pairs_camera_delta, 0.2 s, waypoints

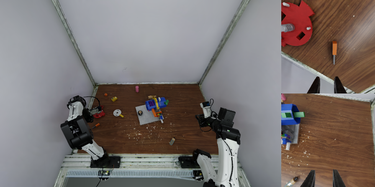R 385 150 740, -12 -13 98, 99 -13 10, 29. L -391 210 886, 3 60 80, 61 62 -50, 24. Camera 910, -2 -64 -77

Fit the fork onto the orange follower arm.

R: position x=+0 y=+0 z=+0 grip=-1 | L: position x=+1 y=+22 z=-4 rotation rx=-2.2 ry=-0.4 rz=-0.6 grip=-1
